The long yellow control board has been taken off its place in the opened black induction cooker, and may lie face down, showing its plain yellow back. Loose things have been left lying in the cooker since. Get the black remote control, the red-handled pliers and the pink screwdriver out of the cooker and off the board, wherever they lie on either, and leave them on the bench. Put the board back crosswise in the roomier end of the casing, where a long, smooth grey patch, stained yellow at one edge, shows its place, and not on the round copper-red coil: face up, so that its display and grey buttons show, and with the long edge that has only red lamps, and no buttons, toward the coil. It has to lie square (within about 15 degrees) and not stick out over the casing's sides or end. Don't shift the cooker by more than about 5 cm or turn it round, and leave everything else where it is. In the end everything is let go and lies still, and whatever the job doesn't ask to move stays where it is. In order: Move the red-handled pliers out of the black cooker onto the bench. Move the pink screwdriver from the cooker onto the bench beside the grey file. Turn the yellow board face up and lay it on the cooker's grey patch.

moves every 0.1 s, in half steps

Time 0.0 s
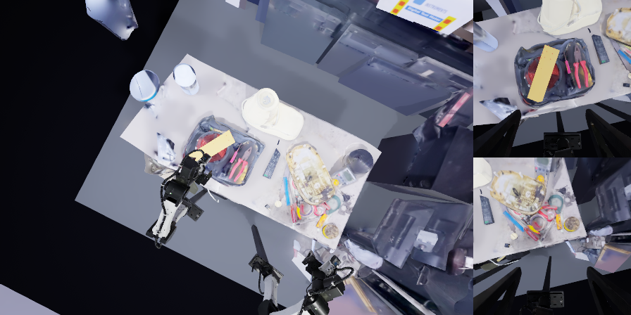C588 R599772141532586539578499437094 L459772250531587539577501437094

L521522501497498499488
L543542500495496498488
L559562501493494495493
L548546506497492495500
L548542514498488492500
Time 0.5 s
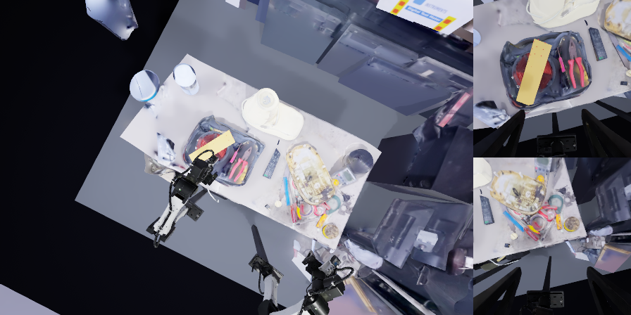C588 R599772141532586539578499437094 L466781248531589533576497435082

L554540517500486491500
L564556514496488493500
L552548514497488495500
L551548516497486495500
L556548516498486492500
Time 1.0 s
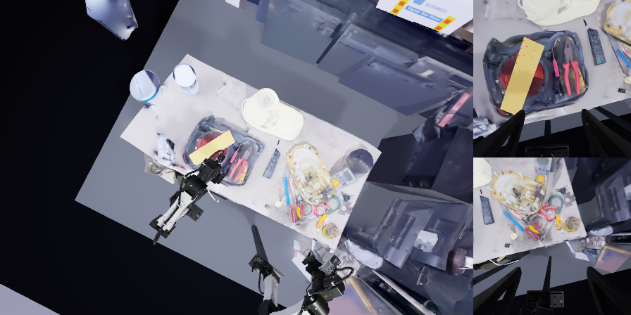C588 R599772141532586539578499437094 L477791248532590531579493439082

L564558514496486493500
L552550514497488495500
L552550514496488493500
L557550513498488492500
L565560512496488493500
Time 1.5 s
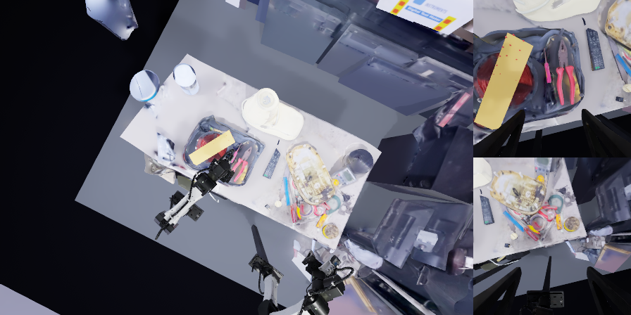C588 R599772141532586539578499437094 L488801248532590528581489442082

L553550511497490495500
L551552512497488495500
L554552513496488493500
L562562511496488493500
L551556507495490496500
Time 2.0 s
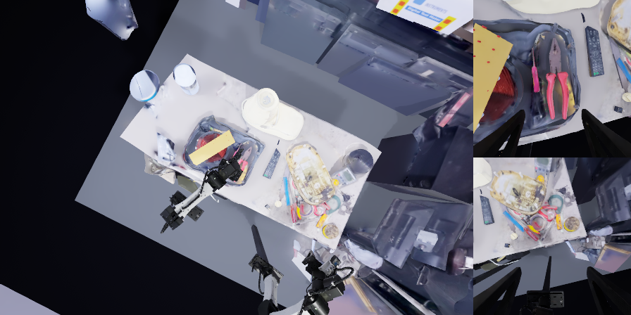C588 R599772141532586539578499437094 L497811249533591526582486445082

L539552509498490496500
L529542512500492496500
L523544513501494497500
L519544510
L515538508
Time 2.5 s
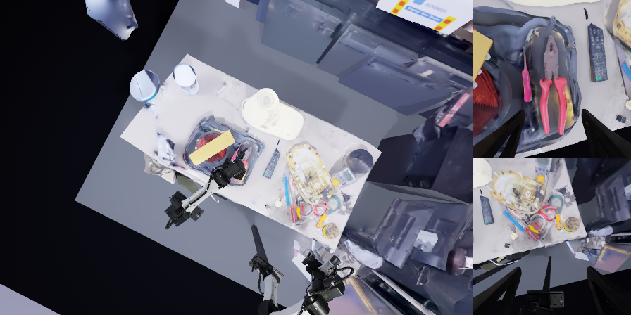C588 R599772141532586539578499437094 L503820250534591525584484448082

L514532506
L512528505502496499500
L509528504
L509528504
L507528505
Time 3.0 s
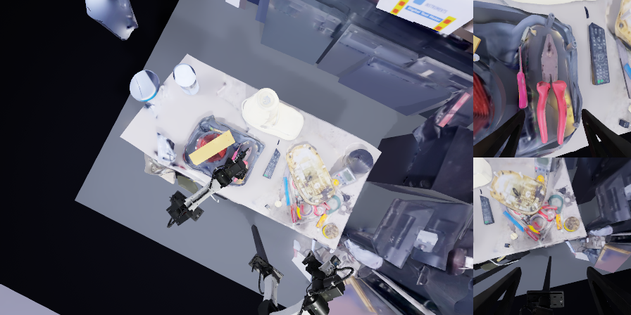C588 R599772141532586539578499437094 L505824251534590526584483448082

L506524503498496501500
L504520503
L501516502
L500514500
L500514500
L500514500
L500514500
L499514498
L499514498
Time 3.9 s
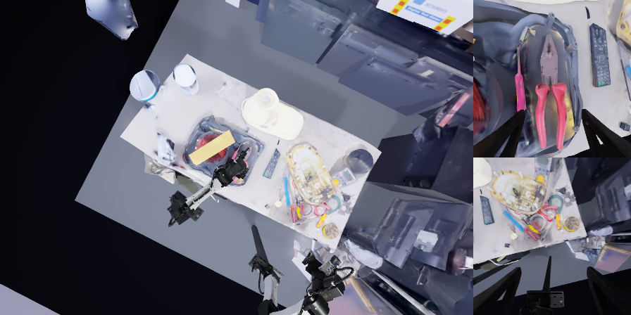C588 R599772141532586539578499437094 L505825251535590526584482449082

L497512499
L499510498
L499510498
L499510498
L499510498
L499510498
L497510499
L498506501
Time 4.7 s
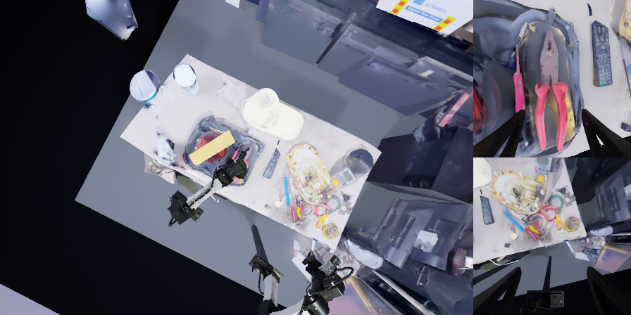C588 R599772141532586539578499437094 L505826251534591525584483449082

hold
hold
hold
L506518503
L512534505502502499500
L511536503
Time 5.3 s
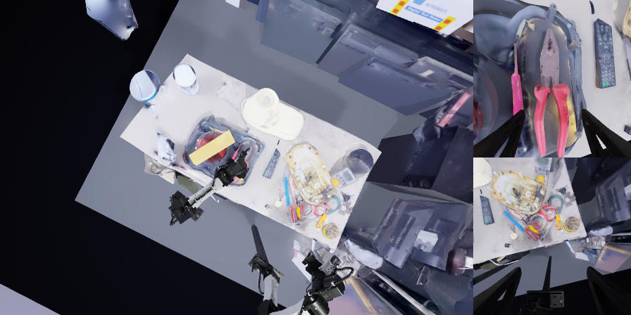C588 R599772141532586539578499437094 L506830251533591525584483449082

L511532503
L513520507
L511510508
L507514505
L506514503
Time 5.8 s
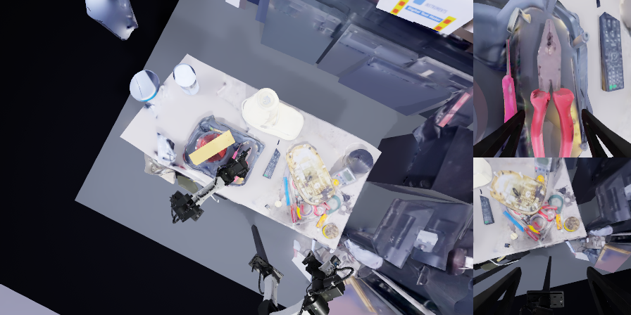C588 R599772141532586539578499437094 L507834252534591525584483449082

L506518503
L504514503
L504514503
L502512504
L502516504
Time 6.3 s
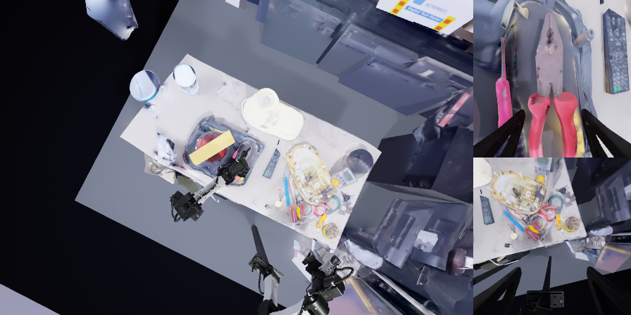C588 R599772141532586539578499437094 L508837252534590526584483449082

L501512502
L498512501
L497512499
L496512497
L496512497
L496512497
L496512497
L496512497
L496512497
L496512497
L496512497
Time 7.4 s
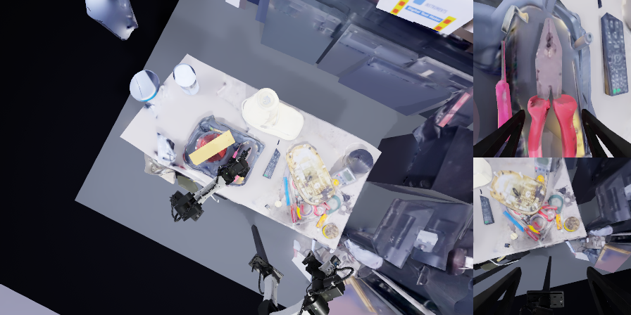C588 R599772141532586539578499437094 L508837253535590527584482449082

L496512497497504504460
L498512496497504504460
L497506495497504504460
L499506494496504502460
L497506495496504502460
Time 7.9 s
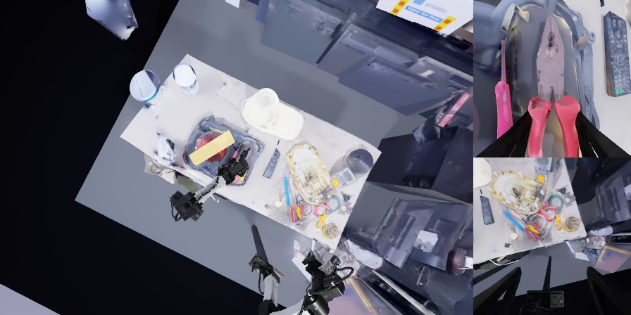C588 R599772141532586539578499437094 L508838253534590527584483449060

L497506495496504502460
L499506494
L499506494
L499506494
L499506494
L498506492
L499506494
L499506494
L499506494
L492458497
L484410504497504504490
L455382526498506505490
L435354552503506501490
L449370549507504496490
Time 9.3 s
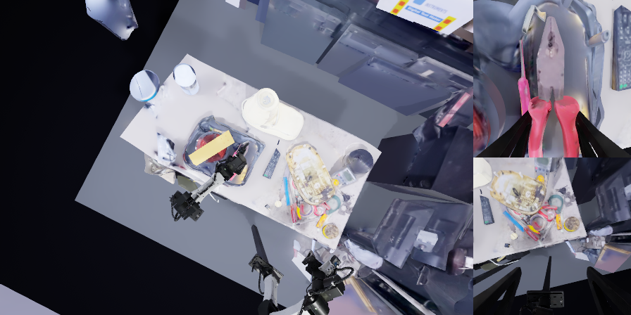C588 R599772141532586539578499437094 L501832257527594521586487450055

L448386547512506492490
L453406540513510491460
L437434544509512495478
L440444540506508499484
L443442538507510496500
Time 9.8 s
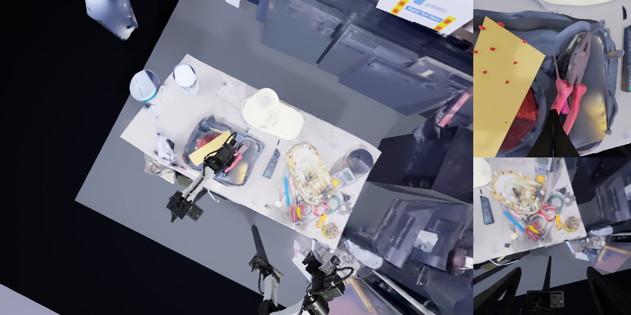C588 R599772141532586539578499437094 L488826267526594524586488450000

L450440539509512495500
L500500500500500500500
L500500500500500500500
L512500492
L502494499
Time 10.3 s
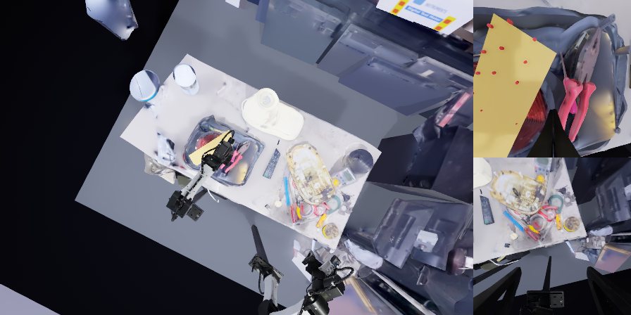C588 R599772141532586539578499437094 L486827268526594522585489448000

L497486504
L497484504
L497486504
L497486504
L497486504
L497486504
L511474490513506502540
L524462476522516509540
L534462466531522513540
L539458466536526513540
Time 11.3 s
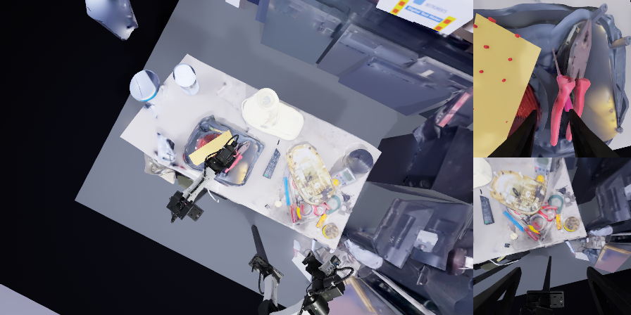C588 R599772141532586539578499437094 L490827263523594525581496442056

L531458482534522509537
L521468496530516509518
L515474503526512507500
L513478502523510506500
L515480499521510505500
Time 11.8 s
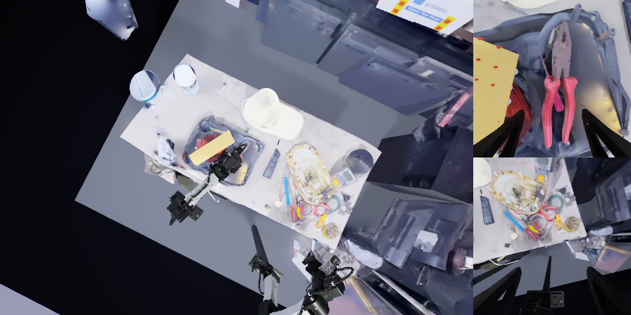C588 R599772141532586539578499437094 L493827261520592533575507435083

L517480498521510505500
L517482498521510505500
L515484499518510504500
L510482502515506503500
L506480503513504500500
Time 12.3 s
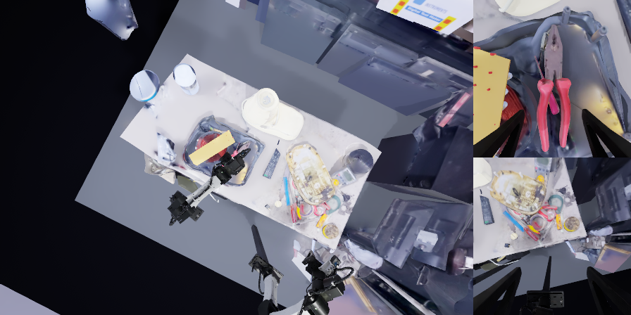C588 R599772141532586539578499437094 L496827260519590538572514432083

L503480505512504501500
L502480504509504500500
L504478503509504500500
L504478503509502500500
L504478503509502500500
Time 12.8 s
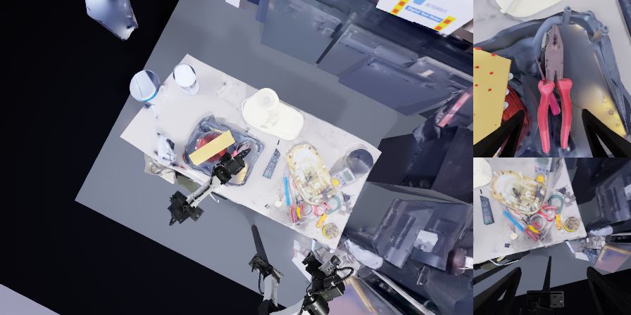C588 R599772141532586539578499437094 L496827260518590539571515432083

L504478503508502498500
L505478502508504498500
L505478502508504498500
L505478502508504498500
L505478502508502498500
L504478500508502498500
L504480500506502499500
L503480501506502499500
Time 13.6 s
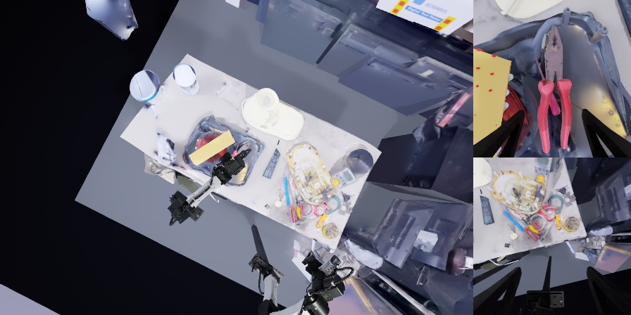C588 R599772141532586539578499437094 L496827260518590540571516431083

L503480501506502499500
L503480501506502499500
L503480501506502499500
L503480501506502499500
L503480501506502499500
L503480501505502497500
L501482502
L501486502
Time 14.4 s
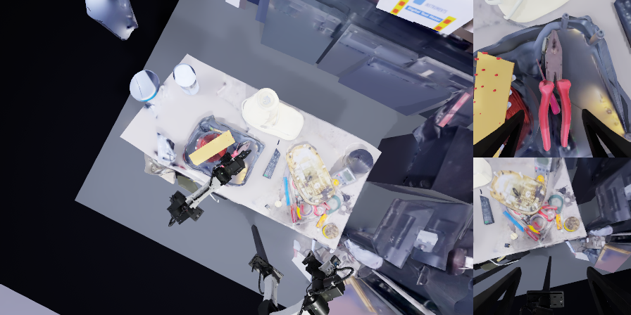C588 R599772141532586539578499437094 L496826260519589541570517431083

L501492502
L501496502
L501496502
L501516506502498499500
L501532511502496499500
L500536509
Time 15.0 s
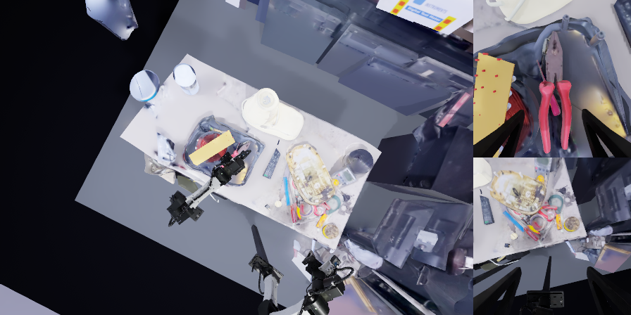C588 R599772141532586539578499437094 L497826260520588542571517431083

L501542511
L504544512
L503544510
L502548508496496505500
L501546506496496505500
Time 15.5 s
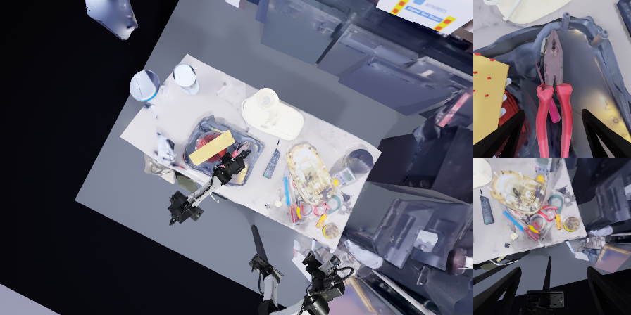C588 R599772141532586539578499437094 L497830261521588543571517432083

L499546507496496505500
L498542505496496502500
L498542505495496503500
L498544505496498505500
L499546507496498505500
